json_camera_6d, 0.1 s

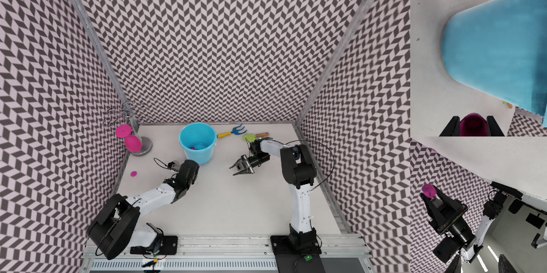R 143 176 852, -91 42 -4, 42 89 -18, 36. L -58 153 871, 18 -26 95, 25 -92 -30, 25. Camera 887, -2 -64 -77
{"right": {"position": [0.143, 0.176, 0.852], "rotation": [0.043, 0.180, 0.983, 0.422, 0.888, -0.181], "gripper": 0.036}, "left": {"position": [-0.058, 0.153, 0.871], "rotation": [-0.950, -0.295, 0.099, 0.254, -0.919, -0.301], "gripper": 0.025}}

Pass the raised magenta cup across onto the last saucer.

{"right": {"position": [0.148, 0.168, 0.847], "rotation": [0.039, 0.128, 0.991, 0.411, 0.902, -0.133], "gripper": 0.037}, "left": {"position": [-0.103, 0.174, 0.880], "rotation": [-0.907, -0.418, 0.060, 0.403, -0.899, -0.169], "gripper": 0.019}}
